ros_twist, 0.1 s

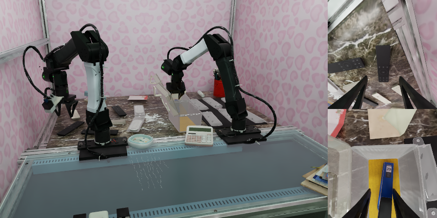R 406 -107 73, 46 -6 -89, -10 -99 1, 45. L 196 466 91, 0 -1 -100, 50 87 -1, 66. Camera -1050 275 520, 92 -20 -32, -21 -98 0

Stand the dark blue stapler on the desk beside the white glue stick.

right_twist: {linear: {x: 0.000, y: 0.000, z: 0.000}, angular: {x: 0.01, y: -0.03, z: 0.00}}
right_gripper: {position: 0.044}
left_twist: {linear: {x: 0.000, y: 0.000, z: 0.000}, angular: {x: 0.00, y: 0.00, z: 0.00}}
left_gripper: {position: 0.066}
